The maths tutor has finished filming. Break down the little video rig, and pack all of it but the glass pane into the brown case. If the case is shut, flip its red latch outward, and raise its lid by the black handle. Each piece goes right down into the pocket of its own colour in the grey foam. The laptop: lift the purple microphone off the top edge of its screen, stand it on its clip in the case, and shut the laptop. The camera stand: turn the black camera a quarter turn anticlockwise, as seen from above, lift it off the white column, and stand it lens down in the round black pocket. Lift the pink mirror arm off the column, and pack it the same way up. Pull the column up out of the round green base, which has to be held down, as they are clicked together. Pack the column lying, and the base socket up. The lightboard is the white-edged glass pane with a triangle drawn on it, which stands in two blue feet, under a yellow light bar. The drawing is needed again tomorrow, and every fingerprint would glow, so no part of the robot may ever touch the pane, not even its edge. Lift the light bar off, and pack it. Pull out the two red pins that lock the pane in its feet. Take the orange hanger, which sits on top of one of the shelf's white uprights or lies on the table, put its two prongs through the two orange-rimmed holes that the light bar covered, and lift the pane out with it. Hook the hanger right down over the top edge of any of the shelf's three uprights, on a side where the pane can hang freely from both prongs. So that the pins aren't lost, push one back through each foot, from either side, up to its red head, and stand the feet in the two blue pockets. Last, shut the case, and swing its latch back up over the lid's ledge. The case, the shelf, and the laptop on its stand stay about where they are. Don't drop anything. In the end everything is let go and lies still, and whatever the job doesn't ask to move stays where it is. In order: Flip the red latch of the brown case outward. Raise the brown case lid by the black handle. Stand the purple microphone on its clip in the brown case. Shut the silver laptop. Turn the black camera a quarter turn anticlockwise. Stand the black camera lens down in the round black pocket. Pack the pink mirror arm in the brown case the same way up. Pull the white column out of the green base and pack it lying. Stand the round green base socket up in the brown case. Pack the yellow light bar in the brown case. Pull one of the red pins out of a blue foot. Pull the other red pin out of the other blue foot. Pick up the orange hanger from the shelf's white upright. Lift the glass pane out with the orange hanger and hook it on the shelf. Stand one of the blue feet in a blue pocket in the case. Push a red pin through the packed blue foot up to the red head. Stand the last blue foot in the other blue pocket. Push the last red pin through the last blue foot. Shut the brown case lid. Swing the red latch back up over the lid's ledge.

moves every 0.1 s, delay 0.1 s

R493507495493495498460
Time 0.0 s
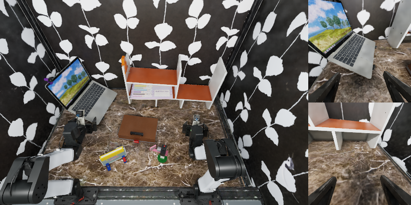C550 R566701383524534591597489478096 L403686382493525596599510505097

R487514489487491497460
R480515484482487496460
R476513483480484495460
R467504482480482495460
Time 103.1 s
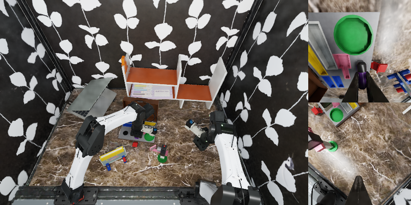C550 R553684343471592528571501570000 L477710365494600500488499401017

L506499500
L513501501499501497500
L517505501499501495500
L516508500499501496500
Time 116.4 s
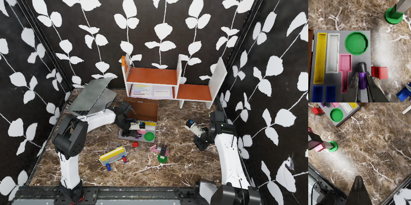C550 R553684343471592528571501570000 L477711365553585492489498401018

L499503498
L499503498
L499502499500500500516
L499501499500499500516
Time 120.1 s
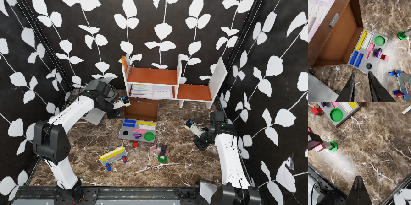C550 R553684343471592528571501570000 L456679384554581520533501406029

L466485526496483499488
L473496521494486500488
L473502522493486500490
L472503524493486500492
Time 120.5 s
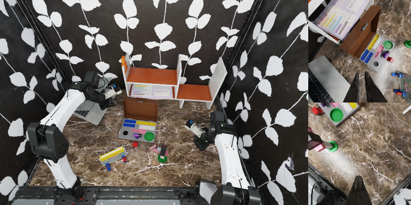C550 R553684343471592528571501570000 L446668393552579531549503413012

L473503524494487499494
L470501526496485499500
L469501528496485499500
L471503527496485499500
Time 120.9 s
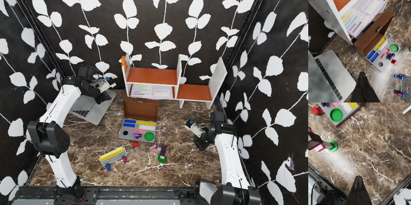C550 R553684343471592528571501570000 L438663400549579538560501420000

L470504530496484499500
L469507531496483499500
L469507532497484499500
L466510534498483499500
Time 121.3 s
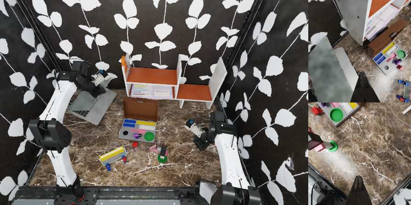C550 R553684343471592528571501570000 L430659409544577546571502430000

L465512535499483498500
L468514533499484498500
L468518535500482498500
L470520536501482498500
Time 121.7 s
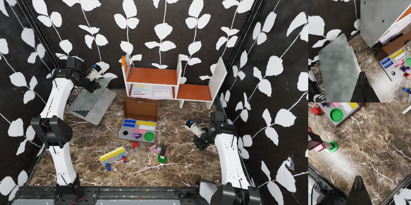C550 R553684343471592528571501570000 L421658417537576554581501442000

L471521536502482498500
L477519529502486499500
L481522523501489499500
L485526518500491500500
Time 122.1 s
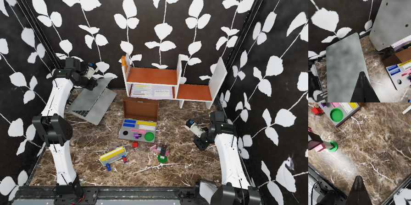C550 R553684343471592528571501570000 L415660424530574560589501454000

L486531515498491500500
L486529513498492500500
L487523512499493500500
L487520511500494500500
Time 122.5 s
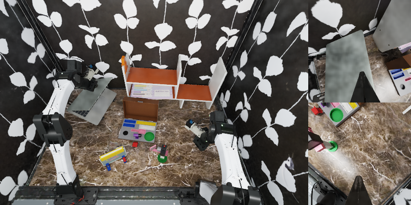C550 R553684343471592528571501570000 L413665426527575560592499460000

L487521510499494500500
L487521509499494500500
L488519509499494500500
L489518508499495500500
